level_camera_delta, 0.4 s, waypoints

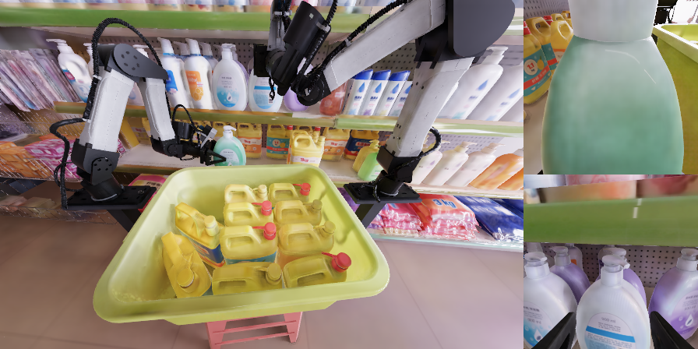R 27 -10 565, -11 -14 98, 99 -1 11, 66. L -154 326 554, 98 22 3, 3 1 -100, 62. Camera 495, 1 61 79, 100 -2 0

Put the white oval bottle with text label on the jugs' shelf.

R496502515500499498500 L492521483496504501459
